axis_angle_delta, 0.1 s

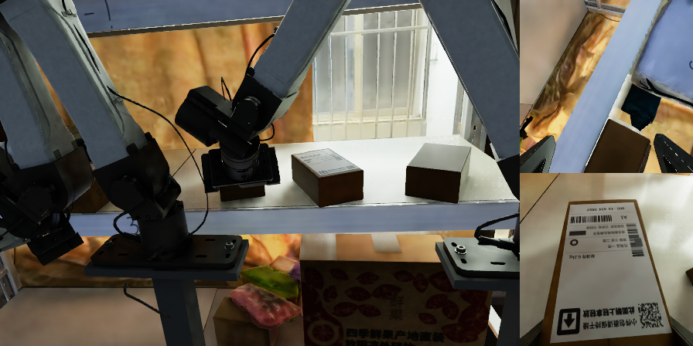R 225 174 38, 76 22 -61, 28 -96 0, 83. L 105 506 16, 73 56 -40, 15 45 88, 91. Camera -416 8 296, 92 18 -35, 17 -98 -8

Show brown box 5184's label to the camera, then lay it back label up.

right position: 0.3 -0.5 -0.7; rotation: -0.57 0.76 -0.30 0.9; gripper: 7.9
left position: 0.0 0.0 0.0; rotation: 0.98 -0.04 -0.19 0.2; gripper: 9.2
